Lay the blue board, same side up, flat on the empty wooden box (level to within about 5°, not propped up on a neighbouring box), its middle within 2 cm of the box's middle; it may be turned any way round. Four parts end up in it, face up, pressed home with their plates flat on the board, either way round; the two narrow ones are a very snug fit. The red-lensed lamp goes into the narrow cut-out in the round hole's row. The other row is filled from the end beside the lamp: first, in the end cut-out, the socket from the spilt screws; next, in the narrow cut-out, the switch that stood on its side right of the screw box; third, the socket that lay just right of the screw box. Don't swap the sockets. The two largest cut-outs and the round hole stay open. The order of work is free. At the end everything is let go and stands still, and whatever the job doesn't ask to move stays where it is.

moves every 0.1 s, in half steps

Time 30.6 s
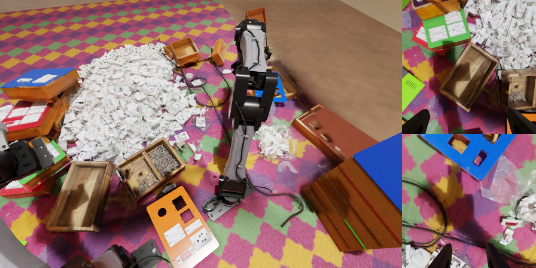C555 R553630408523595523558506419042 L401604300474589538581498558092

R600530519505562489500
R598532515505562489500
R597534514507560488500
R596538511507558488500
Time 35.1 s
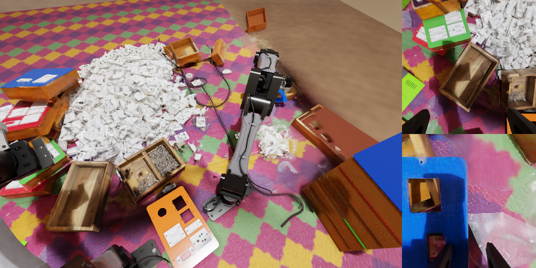C555 R587663415540592501496502400042 L401604300474589538581498558092

R504486518514500495500
R503488520514500495500
R503492517512500494500
R502494514512500494500
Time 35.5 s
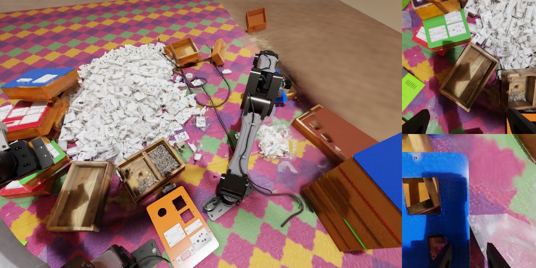C555 R587665415541591502496503400042 L401604300474589538581498558092

R502496514511500495500
R502498514511500495500
R502498514510500497500
R502496514510500497500
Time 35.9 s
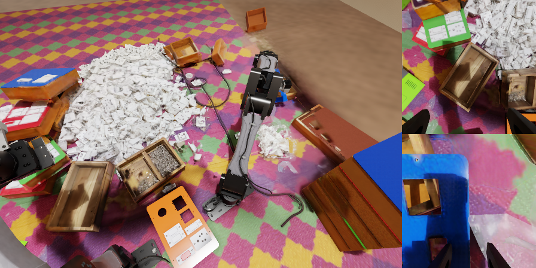C555 R587665415541591502496504400042 L401604300474589538581498558092

R501496513510500497500
R499498514510500497500
R499498514510500497500
R501498513508500499500
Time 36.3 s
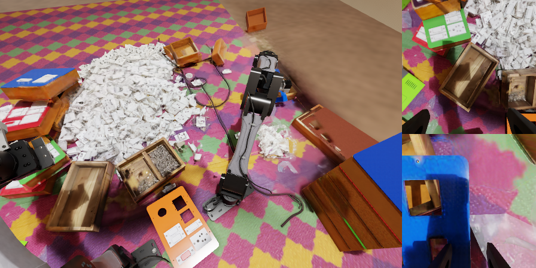C555 R587665415542591503496506400042 L401604300474589538581498558092

R501498513506500499500
R499498512
R499498509
R496498505
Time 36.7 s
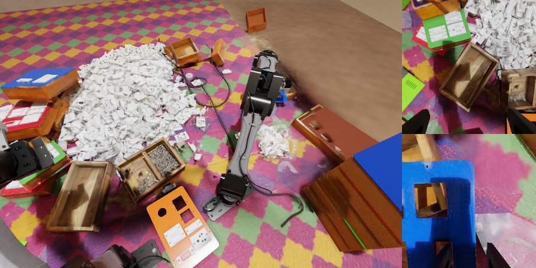C555 R588664417543590506496508400042 L401604300474589538581498558092

R494500501
R494500498
R494500498
R494500498
R496500499
R496500499
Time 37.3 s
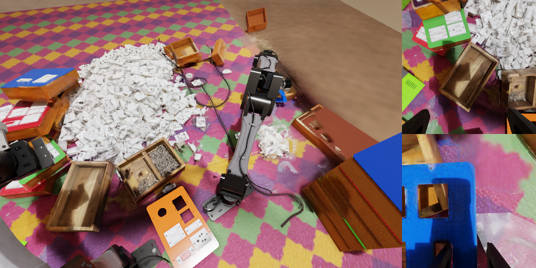C555 R588664417543590506496509401042 L401604300474589538581498558092

hold
hold
hold
hold
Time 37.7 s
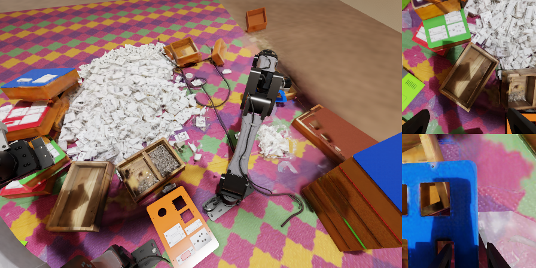C555 R588664417543590507496510401042 L401604300474589538581498558092

hold
hold
hold
hold
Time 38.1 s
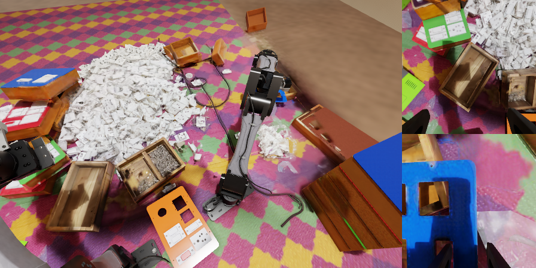C555 R587664417543590506496509400042 L401604300474589538581498558092

hold
R500502500500500500468
R502500501500500500468
R503500500500500500483
